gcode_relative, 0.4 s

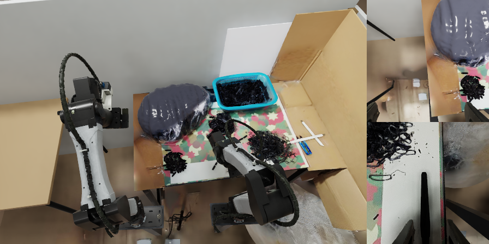R 170 -243 34, 3 -55 -84, -100 -8 2, 37. L 279 243 299, 47 0 -88, -1 -100 -1, 93. Camera -124 -1 941, 51 0 -86, -4 -100 -2

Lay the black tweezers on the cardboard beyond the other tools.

T1 G91 G1 X1.5 Y-1.7 Z-9.1 A0.0 B0.0 C0.0 S35.7
